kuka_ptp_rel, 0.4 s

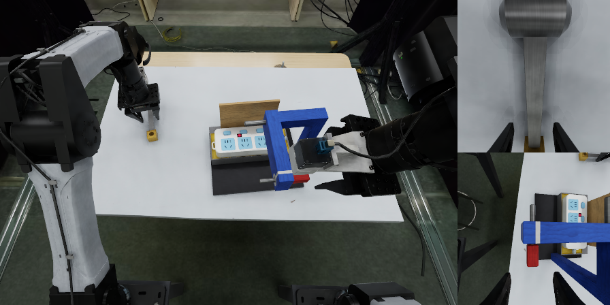R joints 5 71 74 -84 -27 -93, 205 -136 233, 10 46 -88, 98 12 17, 46. L joints 2 139 116 -71 1 -12, 452 241 25, -6 -2 -100, 23 -97 1, 43. Camera 58 1 574, 46 2 -89, 2 -100 -1

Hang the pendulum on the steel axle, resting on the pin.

R: GRIP(46.0)
L: PTP_REL {A1 0.00, A2 0.11, A3 -0.53, A4 0.66, A5 0.00, A6 0.00}
L: GRIP(42.8)
